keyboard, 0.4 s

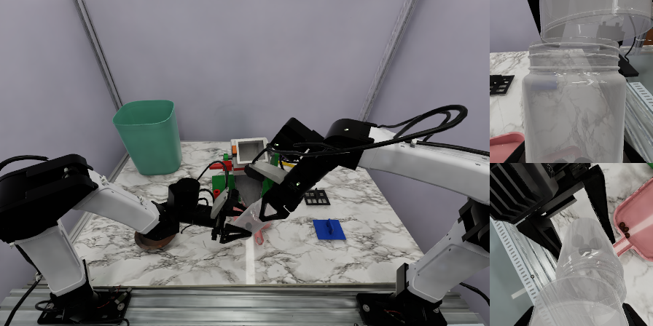R 65 420 326, -49 87 -1, 50 29 82, 62. L 15 500 343, 98 18 -7, -7 -1 -100, 63. Camera 636, 1 64 77, 100 -1 0

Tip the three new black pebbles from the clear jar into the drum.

R> a1 x11 L> d1 q1 x25
